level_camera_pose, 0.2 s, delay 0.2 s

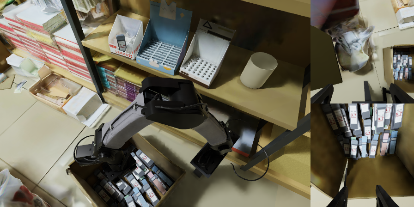R -112 730 170, 11 98 -17, 78 2 63, 45. L -439 378 -46, -32 89 31, 69 0 72, 92. Camera 1023, 0 83 56, 100 0 0
R472682293511598483578502563045 L390595238468589531569500572092

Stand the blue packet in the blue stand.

R482714282518596477580500560046
